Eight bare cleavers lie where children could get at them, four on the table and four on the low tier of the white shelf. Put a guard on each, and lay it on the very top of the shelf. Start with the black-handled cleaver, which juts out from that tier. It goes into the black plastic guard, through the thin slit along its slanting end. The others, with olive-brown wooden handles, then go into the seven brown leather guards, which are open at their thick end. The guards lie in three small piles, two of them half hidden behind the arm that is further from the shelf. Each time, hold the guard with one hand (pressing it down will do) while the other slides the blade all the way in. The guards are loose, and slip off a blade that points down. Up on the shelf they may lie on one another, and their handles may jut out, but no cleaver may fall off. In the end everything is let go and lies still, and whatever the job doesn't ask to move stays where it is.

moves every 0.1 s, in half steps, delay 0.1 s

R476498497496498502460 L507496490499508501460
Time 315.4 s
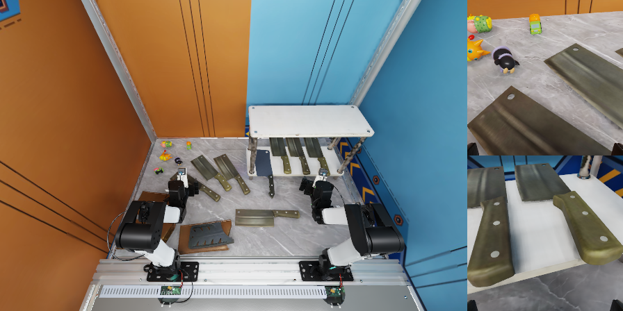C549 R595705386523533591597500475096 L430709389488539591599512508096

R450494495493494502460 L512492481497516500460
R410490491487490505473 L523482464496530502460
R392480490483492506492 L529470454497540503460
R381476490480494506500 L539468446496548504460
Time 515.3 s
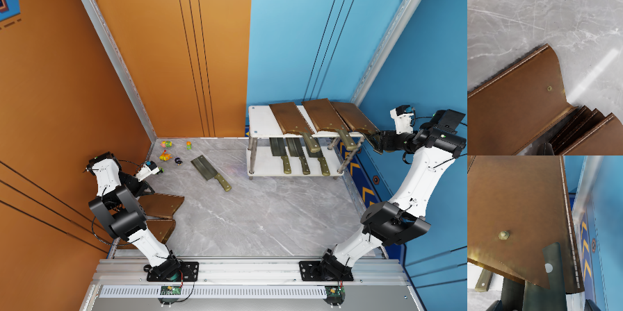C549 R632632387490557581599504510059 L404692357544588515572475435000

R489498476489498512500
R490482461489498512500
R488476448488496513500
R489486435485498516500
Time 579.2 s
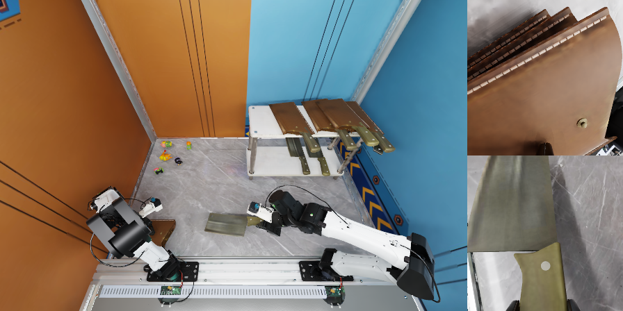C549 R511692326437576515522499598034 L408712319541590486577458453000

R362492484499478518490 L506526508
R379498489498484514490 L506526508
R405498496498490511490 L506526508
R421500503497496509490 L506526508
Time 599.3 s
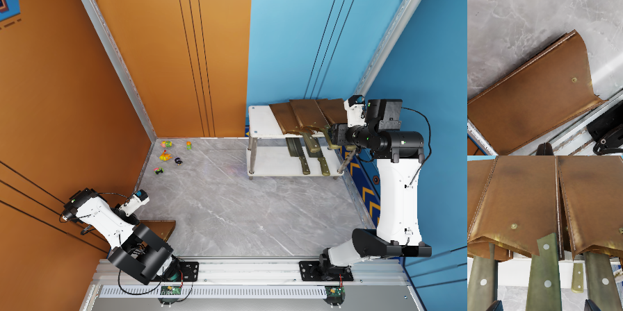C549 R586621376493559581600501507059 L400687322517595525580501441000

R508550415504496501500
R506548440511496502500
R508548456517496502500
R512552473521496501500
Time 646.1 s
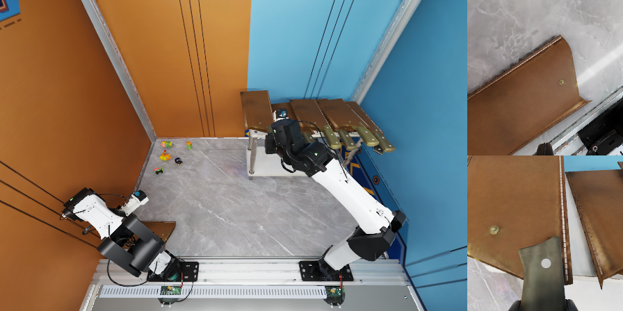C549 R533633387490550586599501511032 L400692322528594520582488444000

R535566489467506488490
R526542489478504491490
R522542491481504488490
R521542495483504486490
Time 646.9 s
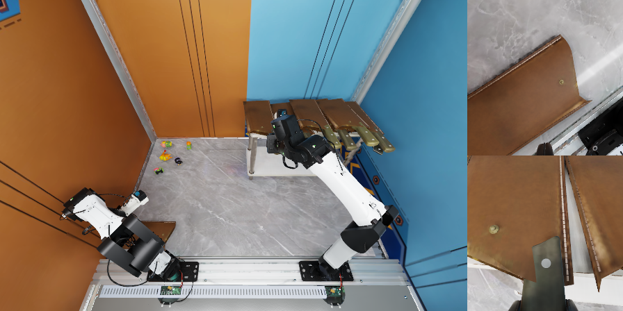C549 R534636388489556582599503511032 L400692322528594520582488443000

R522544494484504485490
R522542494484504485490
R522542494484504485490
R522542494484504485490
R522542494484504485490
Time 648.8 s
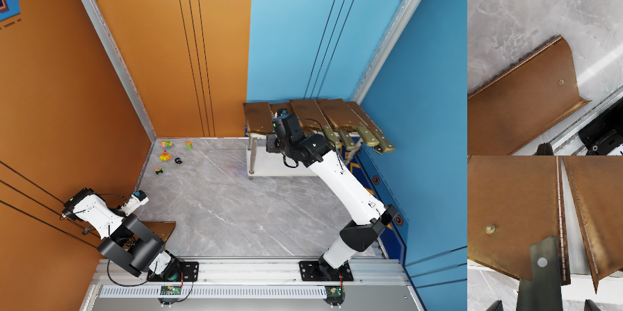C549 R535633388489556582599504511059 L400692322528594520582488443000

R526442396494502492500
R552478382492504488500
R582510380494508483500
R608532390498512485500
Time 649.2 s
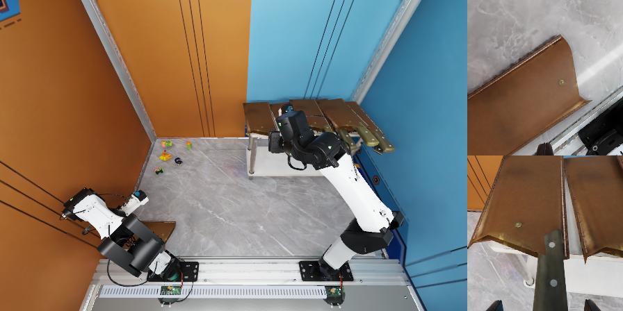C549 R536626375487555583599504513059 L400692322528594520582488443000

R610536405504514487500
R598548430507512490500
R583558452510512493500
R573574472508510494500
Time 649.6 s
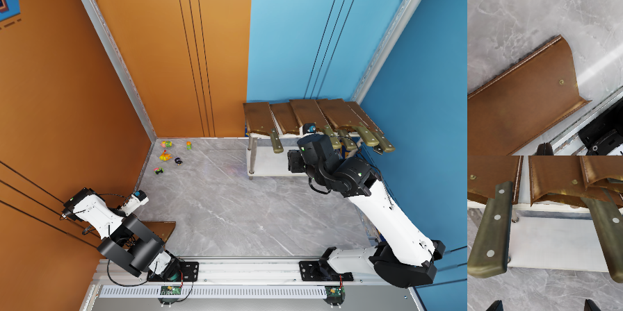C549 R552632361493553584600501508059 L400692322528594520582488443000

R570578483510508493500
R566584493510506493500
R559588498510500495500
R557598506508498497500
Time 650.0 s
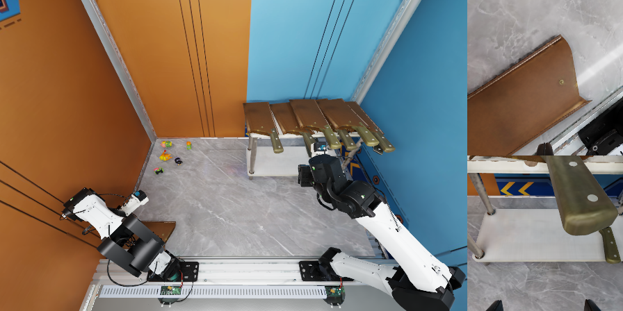C549 R565648360500550587600499500059 L400692322528594520582488443000

R556602514507494498500
R553602525507492498500
R549600535507490498500
R547594549506486500500
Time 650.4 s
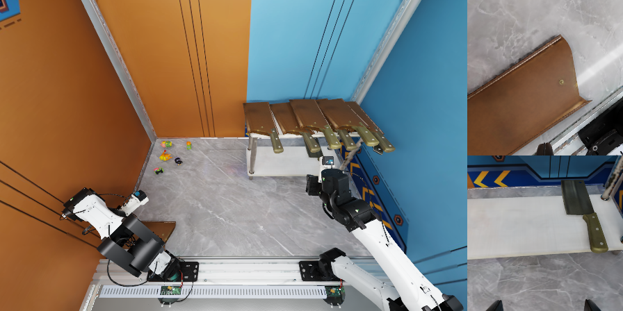C549 R579666363506549587600499493059 L400692322528594520582488443000

R546586559506484500500
R545572575504484501500
R543568586503482500500
R545554596500482500500
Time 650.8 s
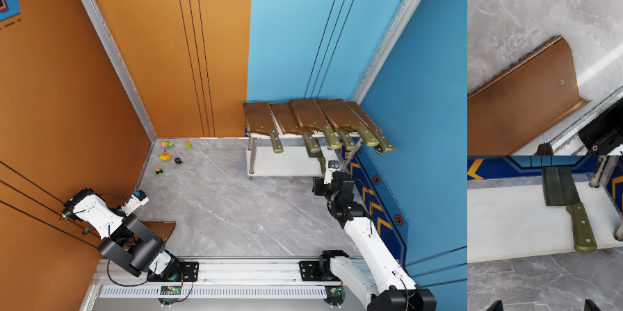C549 R592682374508551586600501491059 L400692322528594520582488443000

R547544599500482500500
R548526604500484500500
R551504616503486500500
R547494612504488498500
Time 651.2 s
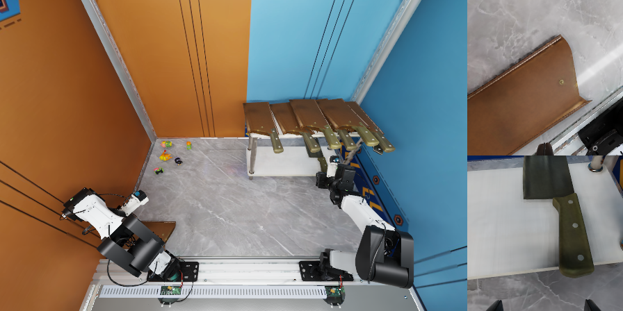C549 R604694390505557582600502492059 L400692322528594520582488443000

R543500597500488500500
R528504570497490500500
R517506552494490500500
R501504525494492500500
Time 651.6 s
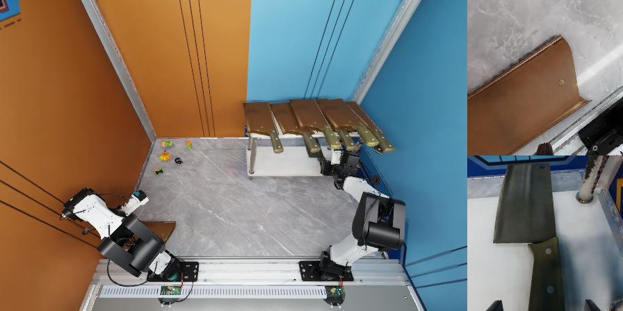C549 R612694405505556583600502493059 L400692322528594520582488443000

R492504509494492500500
R487508493493492502500
R486510492493492502500
R487508491493494502500
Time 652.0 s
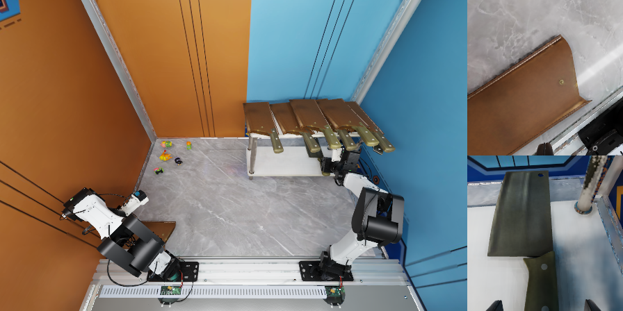C549 R613694407504556583600502494059 L400692322528594520582488443000

R488510492493494502500
R488510492493494502500
R488508492493494502500
R486510492493494502500
R486510492492494500500
R486510492492494500500
R486510492493494502500
R486510492493494502500
R486510492493494502500
R486510492493494502500
R486510492493494502500
R488510492493496502500
R490508493493496502500
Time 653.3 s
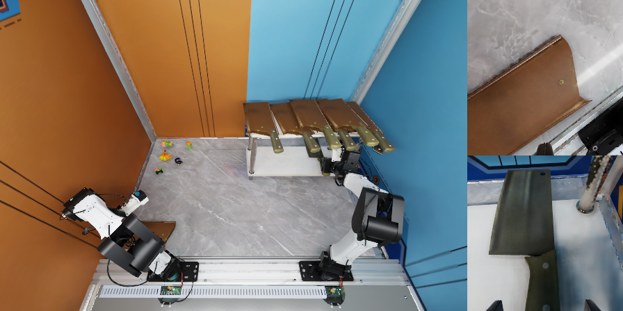C549 R612694406503557582600502495059 L400692322528594520582488443000

R494502495
R494500497
R496498499
R497496500
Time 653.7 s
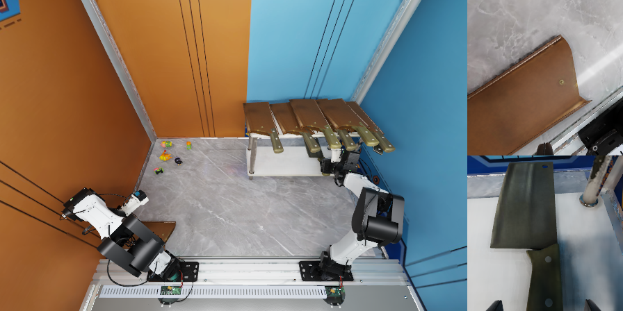C549 R612695406502558581600502496059 L400692322528594520582488443000

R497496500
R496496502
R496496502
R498514511 L497524509503498500500
R498530523 L495546517
R501544528 L510584515498496490500
R501546528503500497500 L527610512494496480500
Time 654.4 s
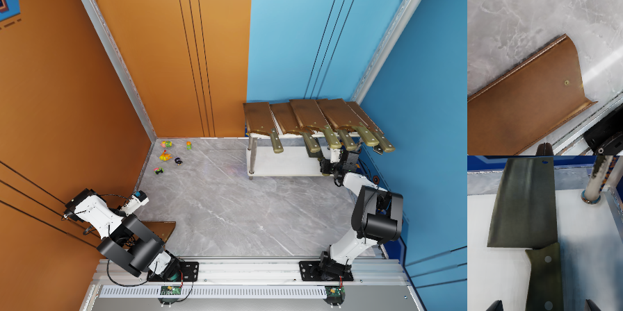C549 R612700407502560580600503496059 L400696323527594520581489443000

R499532524506500497500 L536618506489494476500
R499522521507500496500 L533612503491494478500
R500514511506500497500 L524588503495494485500
R499510504 L520572502497494489500
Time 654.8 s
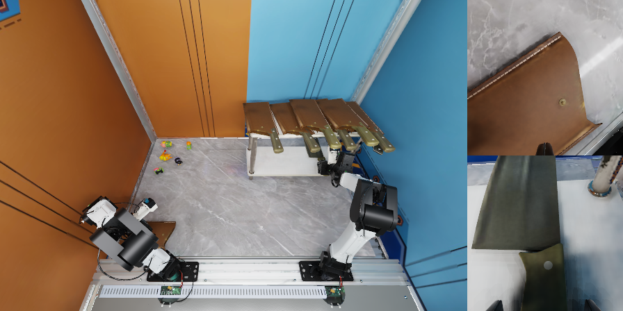C549 R613705410502559581600503496059 L406714322539591513579475445000

R497508500 L514552505498496493500
R497510497 L513540504498496493500
R497512497 L513530501498496493500
R497512494 L517526497498496490500
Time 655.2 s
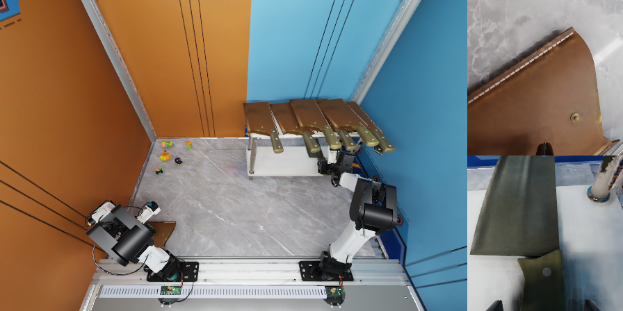C549 R613704411502558582600502496059 L406719323539591513580474445000

R497512494 L517524494496498493500
R497512494 L512526490494498495500
R497514494 L509528487491500497500
R497512494 L506534484492500500500
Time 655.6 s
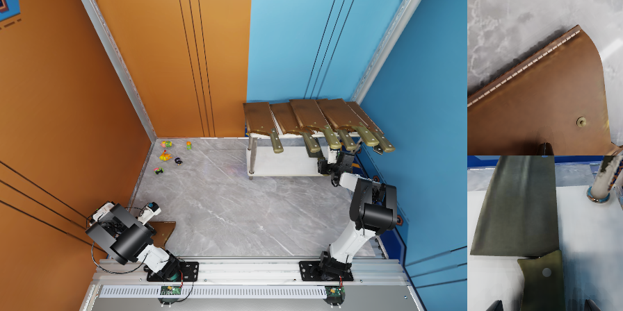C549 R613704411502558582600502496059 L406721323539591513580474445000

R497512494 L506532484492500500500
R497514494 L506532484492500500500
R497514494 L506530484490500499500
R497512494 L506530484490500499500
R497512494 L506530484490500499500
R497514494 L506530484490500499500
R497512494 L506530484492500500500
R497514494 L506530484490500499500
R497514494 L506530484490500499500
R497512494 L506530484490500499500
R497512494 L506530484492500500500
R497514494 L506530484490500499500
R497514494 L506530484490500499500
R497514494 L506530484490500499500
R497512494 L508530486490500499500
R497514494 L506530484492500500500
R497514494 L506530484490500499500
R497514494 L506530484490500499500
R497514494 L506530484490500499500
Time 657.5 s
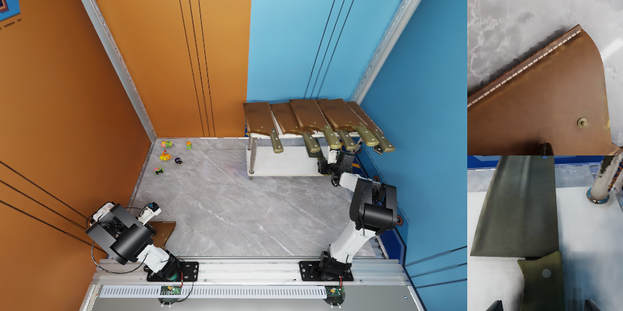C549 R613704411502557582600502496059 L406721323539591514580474445000

R496514493 L508530486490500499500
R497512494 L506530484490500499500
R498510496 L506530484492500500500
R498508496 L506530484492500500500
R497508497 L506530484490500499500
R498510496 L506530484490500499500
R498508496499502499460 L506532484490500499500
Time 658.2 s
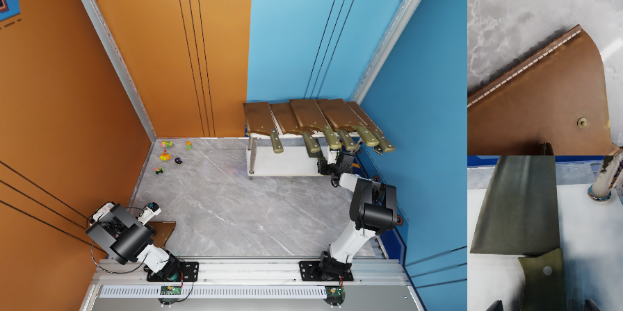C549 R613705411502558582600502496059 L406721323539591514580474445000

R498508496499502499460 L506532484490502499500
R498510496499502499460 L505534483489502500500
R497508497497500500465 L505536483489502500500
R497508497497500500465 L505536483489502500500
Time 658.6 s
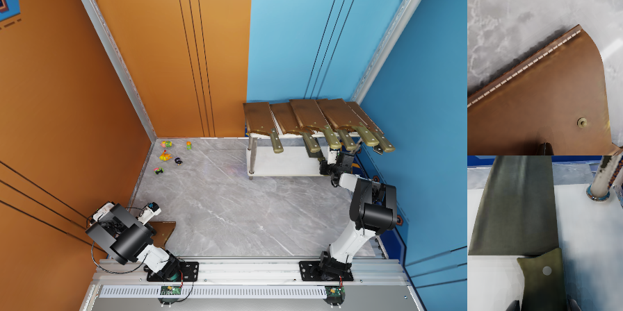C549 R613705411502558582600502496035 L406721323539591513580474445000

R497508497497500500465 L505536483489502500500
R496492493503500500490 L505536483489502500500
R495478487508500500490 L505536483489502500500
R495456482514500499490 L505536483489502500500
R495436476518500501490 L505536483489502500500
R496424480521500501490 L505536483489502500500
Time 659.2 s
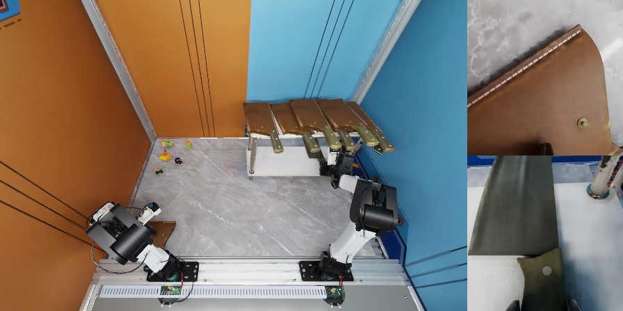C549 R612705408502557582600501496035 L406721323539591513580474445000

R497412492526500502490 L505536483489502500500
R499414504527498500490 L505536483489500500500
R500416511527498500490 L505536483489502500500
R503418517528500499490 L505536483489502500500
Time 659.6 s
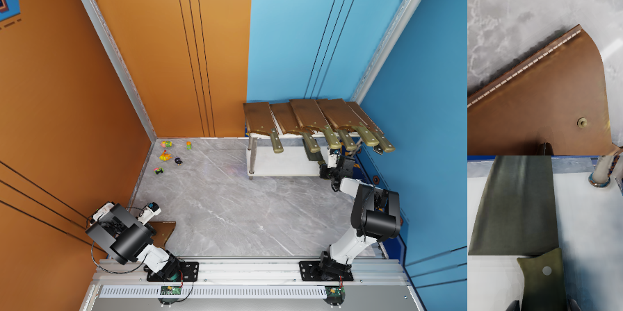C549 R611704405502558582600502497035 L406721323539591513580474445000

R505418518528500499490 L505536483489502500500
R505416518528500499490 L505536483489502500500
R505416518528500499490 L505536483489502500500
R505416518528500499490 L505536483489502500500
R505416518528500499490 L505536483489502500500
R505416518528500499490 L505536483489502500500
R505424518527500498490 L505536483489502500500
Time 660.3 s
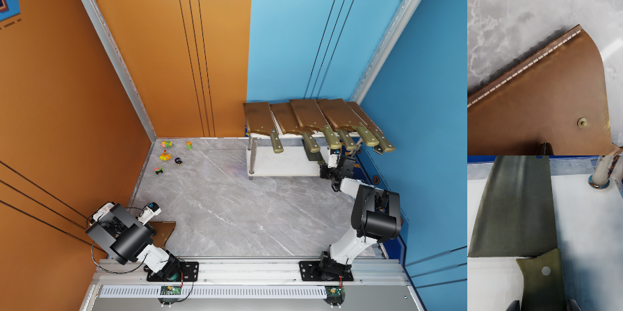C549 R611701405501556583600503496034 L406721323539591513580474445000

R503440517521500498490 L505536483489502500500
R502462515515500498490 L505536483489502500500
R503480511510500498490 L505536483489502500500
R503484511507500498490 L505536483489502500500
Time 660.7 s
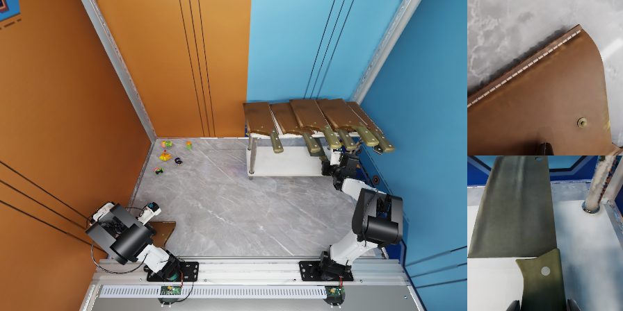C549 R611696406501550586600503497034 L406721323539591513580474445000

R503484511507500498490 L505536483489502500500
R503484511507500498490 L505536483489502500500
R503484511507500498490 L505536483489502500500
R503484511507500498490 L505536483489502500500
R503484511507500498490 L505536483489502500500
R503486511507500498490 L505536483489502500500
R503488508 L505536483489502500500
R503492506 L505536483489502500500
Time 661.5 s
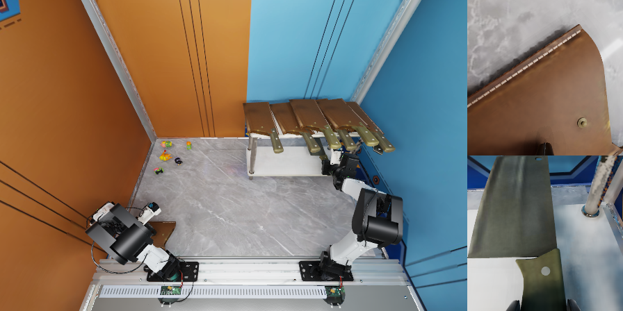C549 R611694407501548588600503497034 L406721323539591513580474445000

R502494504 L505536483489502500500
R502496504 L505536483489502500500
R503498503 L505536483489502500500
R503498503 L505536483489502500500
R490500485500492500490 L505536483489502500500
R479502467499484501490 L505536483489502500500
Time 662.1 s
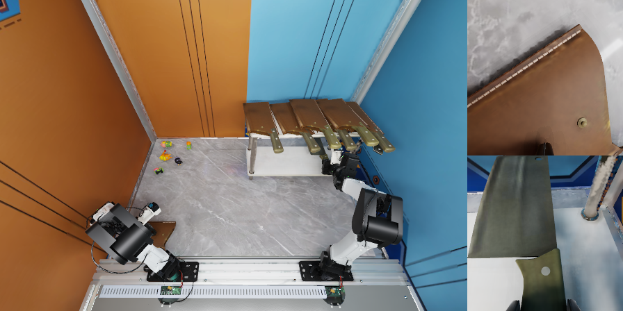C549 R611694407501548588600503497034 L406721323539591513580474445000

R455508431496470502490 L505536483489502500500
R436514405494458500490 L505536483489502500500
R419522387492448500490 L505536483489500500500
R409530380489442503490 L505536483489500500500
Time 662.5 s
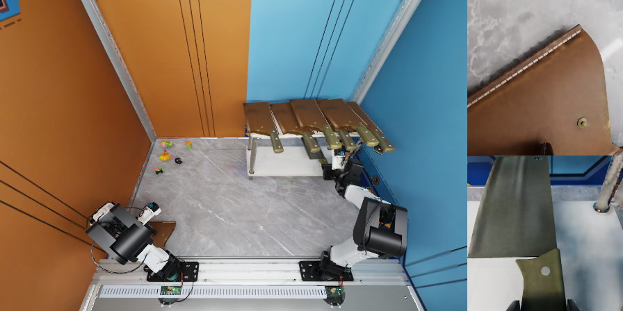C549 R605692396489546588599503511034 L406721323539591513580474445000

R402540376485438505490 L505536483489502500500
R396546371483436506490 L505536483489502500500
R390548368482436508490 L505536483490502502500
R387550363479434511490 L505536483489502500500
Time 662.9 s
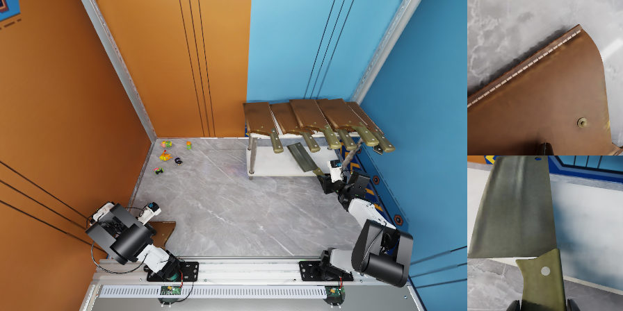C549 R594693380467547582593502536034 L406721323539591513580474445000

R380550361478434512490 L505536483489502500500
R377552359476434514490 L505536483489502500500
R366554359475434515490 L505536483489502500500
R360554359474434517490 L505536483489502500500
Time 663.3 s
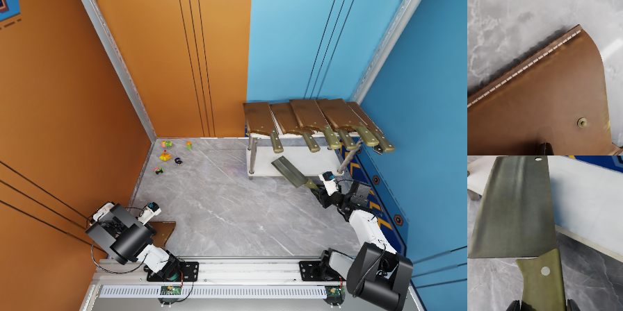C549 R581694364449549570581500559034 L406721323539591513580474445000

R351554367474436517490 L505536483489502500500
R348554373472438515490 L505536483489502500500
R351552387474444511490 L505536483489502500500
R362552399473450508490 L505536483489502500500
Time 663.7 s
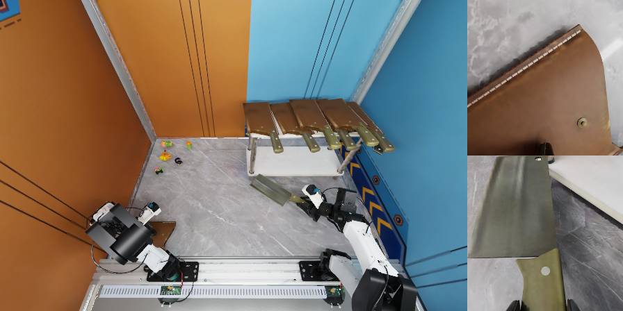C549 R558698350429550549557500582034 L406721323539591513580474445000

R377552418475462504490 L505536483489502500500
R390552436477472498490 L505536483489502500500
R393550450481478496490 L505536483489502500500
R391548459486480495490 L505536483489502500500
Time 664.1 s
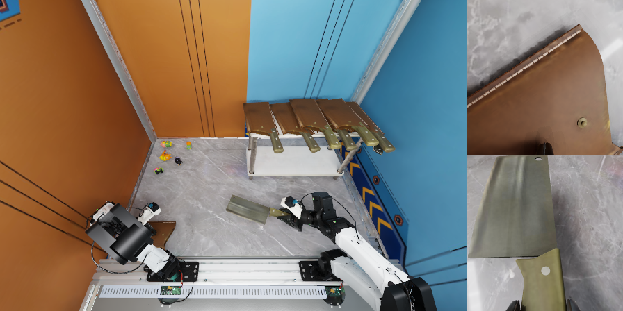C549 R535702338418551527533503594034 L406721323539591513580474445000

R388548464490482496490 L505536483489502500500
R386544470493484496490 L505536483489502500500
R382538475497486497490 L505536483489502500500
R378530482501486499490 L505536483489502500500
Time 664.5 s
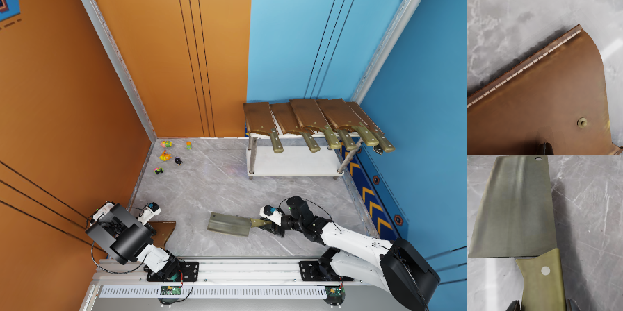C549 R516710329417554511517507598034 L406721323539591513580474445000

R372518491504486501490 L505536483489502500500
R367508499509488505490 L505536483489502500500
R383508503509492505490 L505536483489502500500
R402514502506496503490 L505536483490502502500
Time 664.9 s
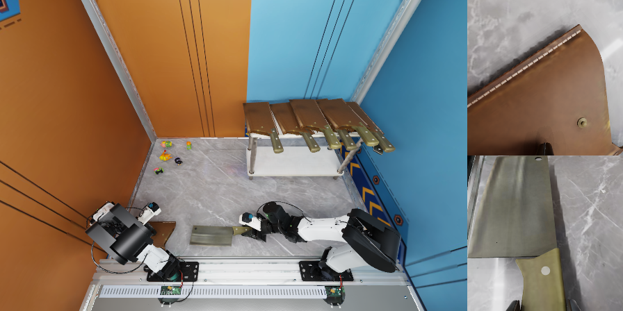C549 R495714325416554502506506600034 L406721323539591513580474445000

R431520504504500498490 L505536483489500500500
R447524508503502494490 L505536483489502500500
R469522507501502493490 L505536483489502500500
R485520505500504494490 L505536483490502502500
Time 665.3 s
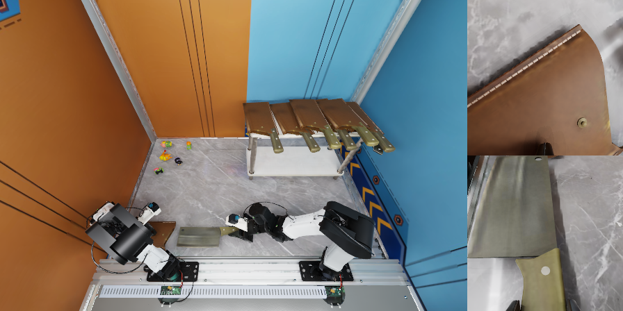C549 R485715326415553502505504600034 L406721323539591513580474445000

R497518500500502494490 L505536483489502500500
R500520497498502493490 L505536483489502500500
R500522497498502493490 L505536483489502500500
R501522496498502493490 L505536483489502500500
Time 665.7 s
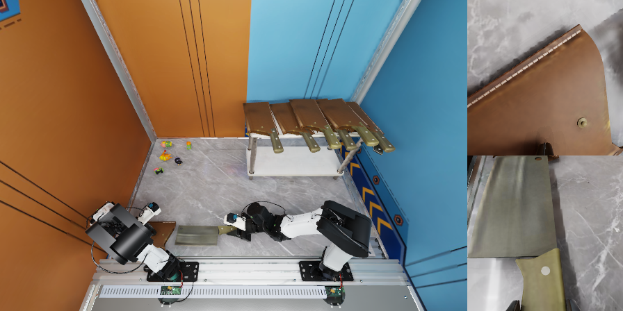C549 R484714327415553503506504600034 L406721323539591513580474445000

R501522496498500493490 L505536483489502500500
R501522496498500493490 L505536483489502500500
R501522496498500493490 L505536483489502500500
R501522496498500493490 L505536483489502500500
R501522496498500493490 L505536483489500500500
R501522496498500493490 L505536483489502500500
R501520496498500493490 L505536483489502500500
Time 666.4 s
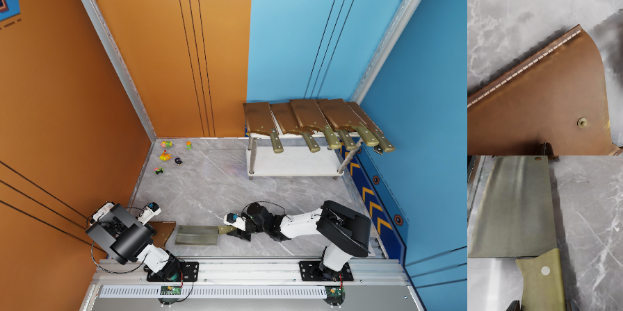C549 R485715326416553503506504600034 L406721323539591513580474445000

R500514497 L505536483490502502500
R500506500 L505536483489502500500
L505536483489502500500
L505536483489502500500
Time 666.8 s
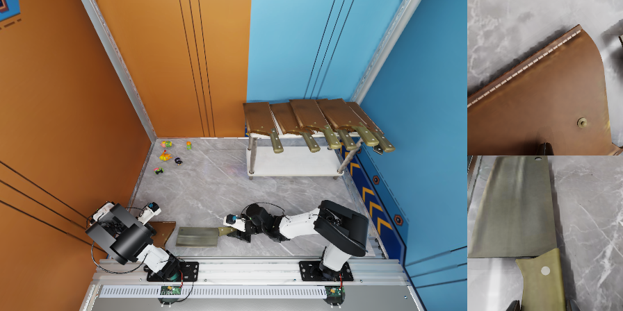C549 R485716326416554503506504600034 L406721323539591513580474445000

L505536483489502500500
L505536483489502500500
L505536483489502500500
R503506500 L505536483489502500500
R504506498 L505536483489502500500
R504506498 L505536483489502500500
